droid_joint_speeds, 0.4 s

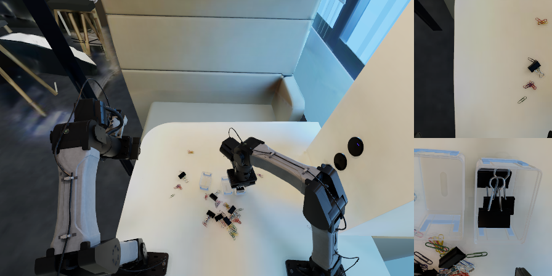R joints 43 117 97 -72 0 29, 279 -49 95, -3 -2 -100, 24 -97 1, 47. L joints 13 77 98 -84 6 10, 276 357 316, 47 0 -88, 2 -100 1, 92. Camera -87 72 846, 63 2 -78, 5 -100 1

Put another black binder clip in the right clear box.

[0.28, -0.16, -0.31, 0.14, -0.01, -0.42, 0.46, 0.00, 0.00, 0.00, 0.00, 0.00, 0.00, 0.00]
